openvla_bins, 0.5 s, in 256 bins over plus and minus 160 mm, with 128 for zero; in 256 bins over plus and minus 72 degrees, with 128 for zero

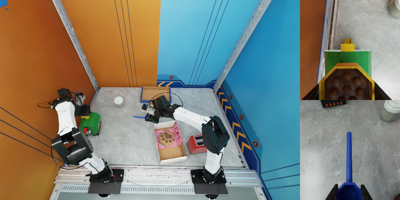R -21 124 861, -72 33 62, 19 -76 62, 32. L -433 86 818, -6 29 96, 99 -8 8, 66. Camera 882, 0 -64 -77

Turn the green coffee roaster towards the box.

129 128 129 127 128 128 0 161 119 135 128 105 99 67
